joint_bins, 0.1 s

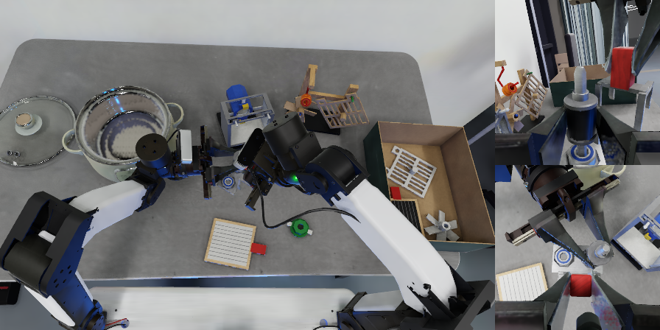R joints 41 87 93 -61 -6 -21, 289 -46 248, 34 45 -83, 86 -49 9, 18. L joints -26 104 52 56 58 5, 332 -27 204, 10 -100 3, -99 -10 -11, 26. Camera 15 -4 852, 42 -6 -90, -1 -100 6

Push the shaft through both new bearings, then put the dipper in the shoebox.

128 128 128 128 128 128 0 128 130 127 130 128 128 0
